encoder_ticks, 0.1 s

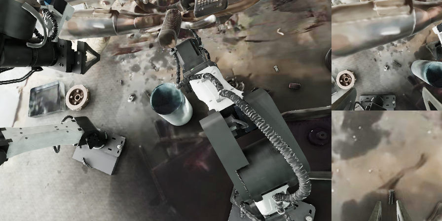R joints 45 108 63 -20 5 20, 308 -2 33, 37 24 -90, 42 -91 -7, 23. L joints -26 65 92 -92 -12 -23, 197 230 315, 46 0 -89, -1 -100 -1, 94. Camera 49 -192 712, 16 37 -92, 33 -90 -30
2560,3272,2769,1818,2106,2279,23,1749,2791,3096,1005,1915,1786,94

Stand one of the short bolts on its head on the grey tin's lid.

2561,3280,2759,1821,2109,2292,22,1749,2791,3096,1005,1915,1786,94
